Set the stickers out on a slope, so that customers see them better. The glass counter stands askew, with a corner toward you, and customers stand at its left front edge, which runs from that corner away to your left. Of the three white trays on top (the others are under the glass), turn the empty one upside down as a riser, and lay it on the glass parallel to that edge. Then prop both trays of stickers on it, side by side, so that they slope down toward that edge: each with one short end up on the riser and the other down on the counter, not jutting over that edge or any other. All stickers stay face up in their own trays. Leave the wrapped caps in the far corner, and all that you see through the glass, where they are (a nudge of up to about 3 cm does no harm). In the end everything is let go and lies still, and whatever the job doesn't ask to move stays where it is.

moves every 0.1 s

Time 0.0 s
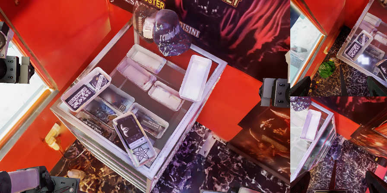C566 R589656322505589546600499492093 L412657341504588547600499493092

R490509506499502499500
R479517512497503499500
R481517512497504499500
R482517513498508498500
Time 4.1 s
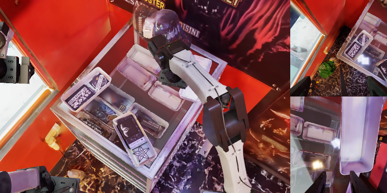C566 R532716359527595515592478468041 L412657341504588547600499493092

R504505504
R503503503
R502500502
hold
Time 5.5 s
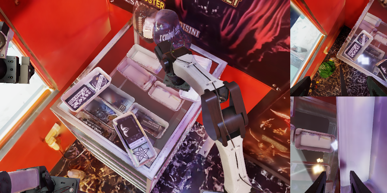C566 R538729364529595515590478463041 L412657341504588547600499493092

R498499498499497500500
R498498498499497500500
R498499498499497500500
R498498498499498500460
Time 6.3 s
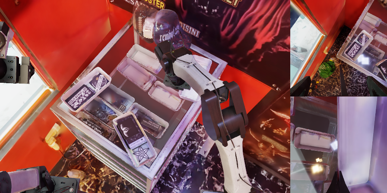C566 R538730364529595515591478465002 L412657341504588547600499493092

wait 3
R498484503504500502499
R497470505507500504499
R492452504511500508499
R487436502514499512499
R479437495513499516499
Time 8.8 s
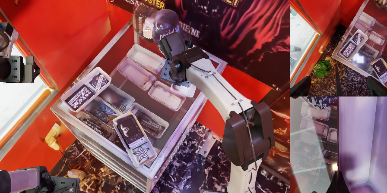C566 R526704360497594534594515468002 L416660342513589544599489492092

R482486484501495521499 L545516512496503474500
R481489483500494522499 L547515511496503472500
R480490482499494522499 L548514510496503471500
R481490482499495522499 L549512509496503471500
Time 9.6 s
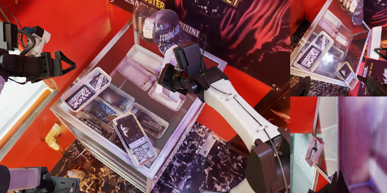C566 R513693351452578541579559482002 L442671350557574537581443490092

R482489483498494523499 L549510504492504470500
R483489482498494523499 L548510503492504470500
R483489482498494523499 L547511501491504471500
R483489481498494523499 L546511500489504471500
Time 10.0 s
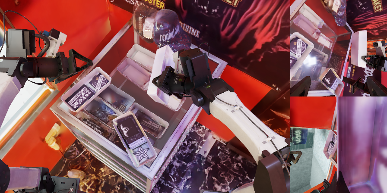C566 R506687347432561541562577489002 L455676354575556534563423488092

R483489481497494522499 L546511499488505471500
R484491480496494522499 L545512499487505471500
R483491480496493522499 L544513497485506471500
R483492479496493521499 L542515495483506472500
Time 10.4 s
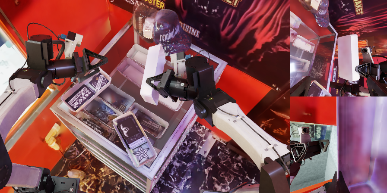C566 R501680344418539541541591496002 L469680358589533531539409485092

R489498483495494514499 L529512491482505480500
R489500483494494512499 L525513491481505483500
R489498486496495512499 L524509496487505484500
R489498487497495511499 L525511496488505484500
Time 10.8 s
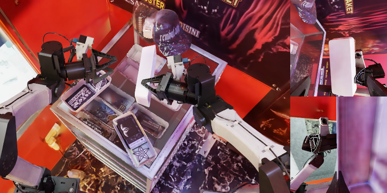C566 R497676341411525538526596499002 L477682359595517526520403488092

R493503489496496507499 L518514493485504489500
R496507493495497503499 L514512494485504491500
R498508495496498501499 L513506496490504492500
R498508497498498500499 L514507497492504493500
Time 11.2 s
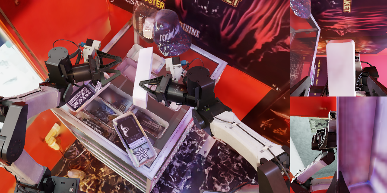C566 R496676339409521536522598497002 L481684360597509524510401495092

R499508497 L513509495492504494500
R499508497 L512508496493503494500
R499507498 L511508496494503494500
R499505499 L511508497493503495500
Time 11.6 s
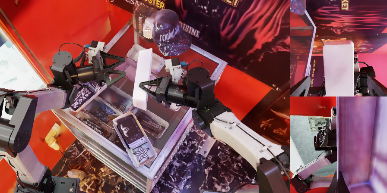C566 R496676338409521535521598496002 L485685360598503521503400498092

R499505500 L509509497493502496500
R499505501 L506506498495501498500
R500505501 L504504498496501499500
R500504501 L503503498
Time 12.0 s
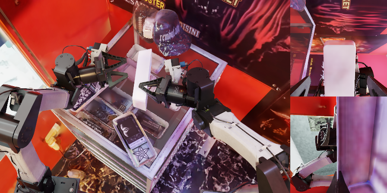C566 R496677338409522534521598496002 L486686359598501520501400502092

R500502501 L503502498
L503503498
L503502498
L502502498
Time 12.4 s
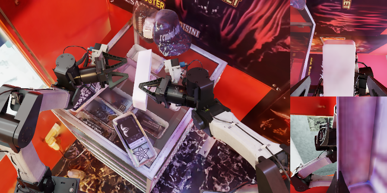C566 R496677338409522534522598496002 L486687359598501520501400503092

L501501499
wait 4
L508500494500502500500
L516501488500505500500
L519500484500506500500
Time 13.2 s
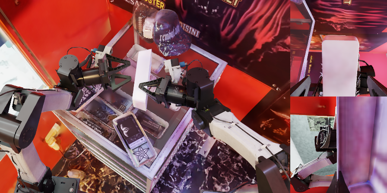C566 R496677338409522534522597496002 L490687356599502516501400503092

L517500486501505500500
L513500489501504500500
L507499494
L506499495500502500500
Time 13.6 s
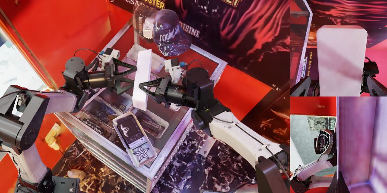C566 R496677338409522534522597496002 L494687352599501511501400503092

L505499495500502500500
L507499494
L507499494500502500500
L506499495500502500500
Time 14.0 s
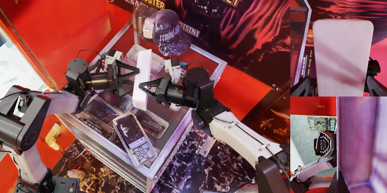C566 R496677338409522534522597496002 L497687350600502508501400503092

L506499496501502500500
L504499497
L502499499
hold
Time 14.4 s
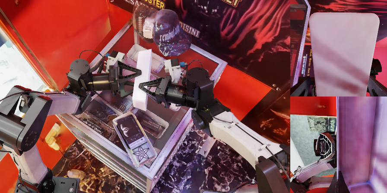C566 R496677338409522534522597496002 L498687349600502507501400503092

hold
hold
L500498501501500500471
L500498501501500500471
L500499501500500500487
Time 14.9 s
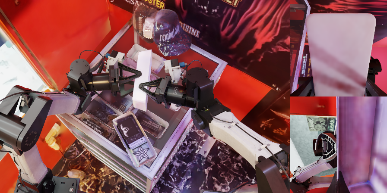C566 R496678338409522534522597496002 L498687349600501507501400503076

R500498500 L500499501500500500489
R500498500 L500499501500500500489
R500498500 L500499501500500500489
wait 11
R500499500500500500539
R500499500500500500539
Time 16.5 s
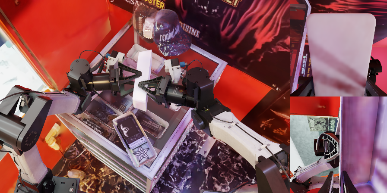C566 R496677338409522535522598496028 L498688349600502507502400504076

R500500500499500500522 L500498501
L500498501
L500498501
L500498500
R512500509500504500500 L492499508500496501490
R524500519500508500500 L485501515499492503490
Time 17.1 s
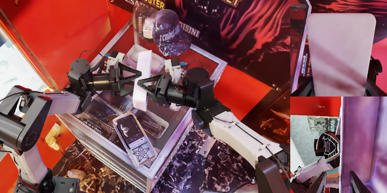C566 R497677339409522536522598496039 L497689349600503507503400506076

R524500520499508500500 L484500515500492504490
R529503515500507495500 L488498512500490508490
R531506510501504489500 L495496506500490513490
R526503500505499484500 L499493504502490515490
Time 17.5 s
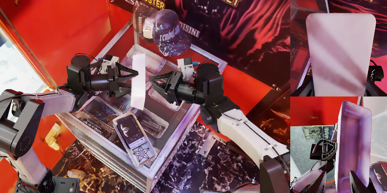C566 R507682343415532541530595487039 L493695352597519516516404521076

R517497491510494482500 L500491507505489516490
R510495484513490481500 L503494505504490517490
R510498485513489480500 L503498505503490518490
R510501486513489479500 L503498506502490519490
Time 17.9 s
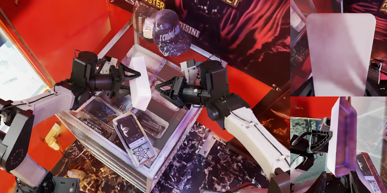C566 R511684336419549533549587491039 L494698352589541521534411530075

R510503487513490478500 L502498507502489519490
R511504487513490477500 L501497507501489519490
R510504486512489477500 L500498507500489519490
R510505487512489477500 L500498507500489518490
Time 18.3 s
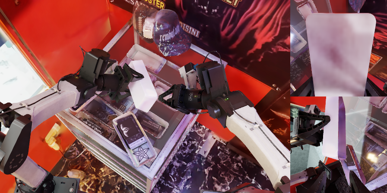C566 R515687329429566526569573501039 L495702352575561525550423540075

R511506488511490477500 L501500508499488518490
R512506487510490476500 L500505507497488519490
R513507487510490476500 L500510507494487520490
R513507488510490476500 L499515506493486520490
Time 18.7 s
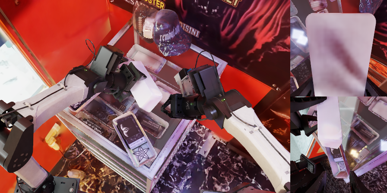C566 R517690322444580521583554513039 L495703352558577527561437548075

R514507487509491476500 L498515506493486520490
R514508487509491476500 L498514506493486520490
R515507488508491476500 L498513506494486520490
R516507488508492475500 L499515506494485520490
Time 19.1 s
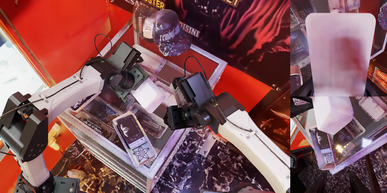C566 R520693315462591517591533525039 L496707352536591523568458560075

R516507489508492475500 L499518505494485520490
R516509489508492475500 L499521505494485520490
R517509489507492475500 L498522504494486520490
R513506495506495482500 L498515504497489513490
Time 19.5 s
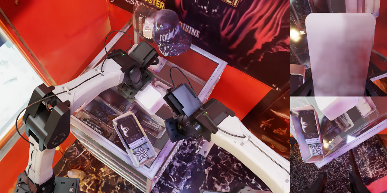C566 R524696308482597518593510536039 L496713352513598517567479571075

R512506497506496484500 L498514504498490512490
R512507496505496484500 L497512502497490512490
R512508493504496483500 L499514502497491513490
R510507497503498486500 L499513500498493510490
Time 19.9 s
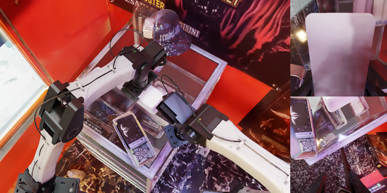C566 R526697306494598521591497542039 L496717353501599514564489576075

R509507498503499488500 L499511500498494508490
R509507498502499488500 L498508500498494508490
R509507496502498488500 L499510500498494509490
R508507496502499488500 L499512498498494509490
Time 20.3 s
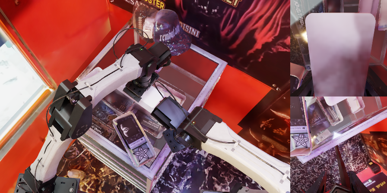C566 R527698304502598522588488546039 L496718354493599510561496579075

R508507496502499488500 L499513498498495509490
R508506498502500490500 L498510498498496508490
R507505501502501493500 L498507499500497505490
R506504502502502495500 L498505499501497504490
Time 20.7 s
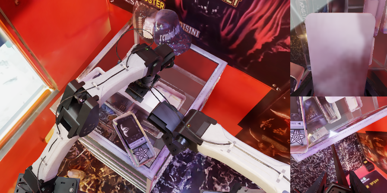C566 R528699303507597523586483548039 L496720353488599508559501581075

R505504501501502496500 L498504498501498503490
R505504501501502496500 L498504498500499503490
R505504500501502496500 L498504498500499503490
R504504500501502496500 L498504498
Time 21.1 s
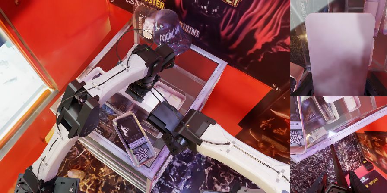C566 R528699303509597524586481547039 L496721353487599508558501582075

R504504500500501497500 L498503498
R503503500 L498502499
R502502499 L498501499
R502502499 L498502499
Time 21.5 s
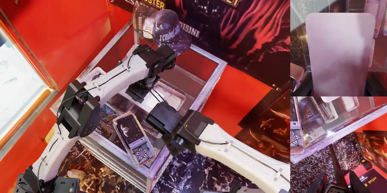C566 R529699303511596524586479546039 L496721353485599509557501582075

R501502499
R501502499
R501502499
R501502499
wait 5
L500508499
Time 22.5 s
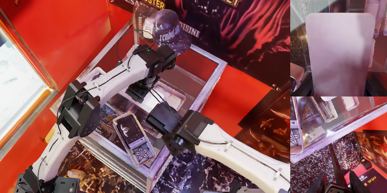C566 R529700303511597524586479546039 L496721353485599508557502582075

L499514499
L499519499
L500520500
L500513500
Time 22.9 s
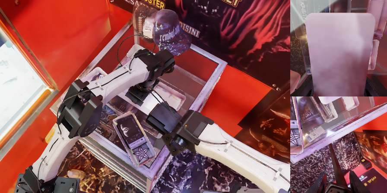C566 R529700303511597524586479546039 L495727353484598508557503582075

L500506500
hold
hold
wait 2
L501501500500500500517
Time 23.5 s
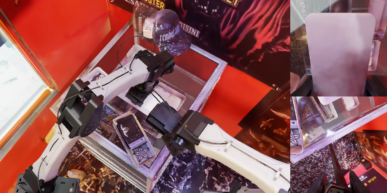C566 R529700303511597524586479546039 L495728353484598508557503582078

L501501500500500500517
L500501500500500500511
hold
hold
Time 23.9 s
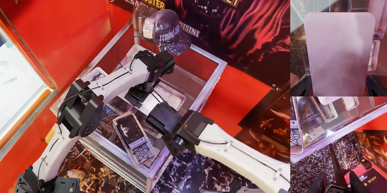C566 R529700303511597524586479546039 L495728353484598508557503582091

hold
L502485502503500497500
L503470503505501494500
L504463504506501493500
L495456507507508491500
L486453510507516490500
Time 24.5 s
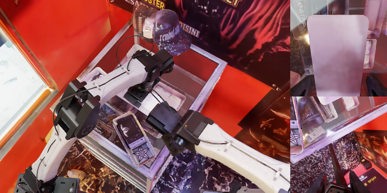C566 R529700303511597524586479546039 L495724353488599511560498580091

L477459508505523492500
L469467510503526494500
L467474509502528495500
L469477506501530496500
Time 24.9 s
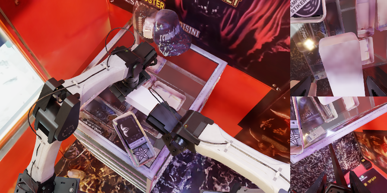C566 R529700303511597524586479546039 L485719356495599514576494565091

L471476506502531495460
L472474506502532494460
L472473506503532494470
L472474507503532494488
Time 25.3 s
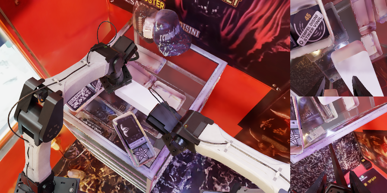C566 R529700303511597524586479546039 L475718357501599513589493546045

L473475506503533494494
L473476506503533494500
L474476506504533493500
L474475506504533493500
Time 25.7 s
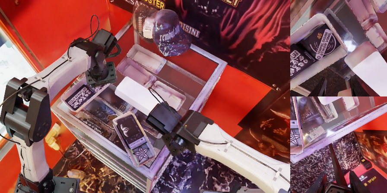C566 R529700303511597523586479546039 L463715360508599510598491517040

L474475506504533493500
L474475504504533493500
R485500498 L476475504505532493500
R470501496 L479473506506530493500
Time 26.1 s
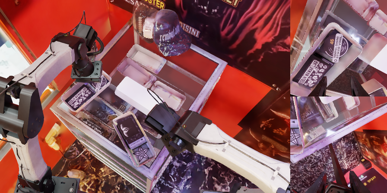C566 R527701302512597522585478548039 L453714361513599504599487490040

R465500496 L486473506507525493500
R460494498502503503500 L488471509508523493500
R457492499503504504500 L489470511508522493500
R452493498503504504500 L487470512508521493500
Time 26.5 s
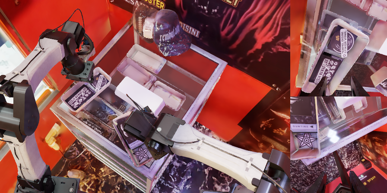C566 R515703300513597522584478549039 L447712361517599500594484471040

R464493499503504503500 L491474512508517493500
R464493499503504503500 L490478511507517494500
R461492499503503503500 L489480510505518494500
R453494498503503503500 L486481511505519494500
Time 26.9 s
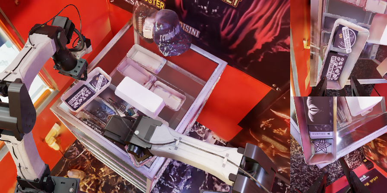C566 R503703299513597522585478549039 L442709363520598499588482457040

R464495499503503503500 L490485511505515494500
R464496499503503503500 L490486510505516494500
R460496500503503503500 L489486509505517494500
R455497499503502503500 L487486510505517494500
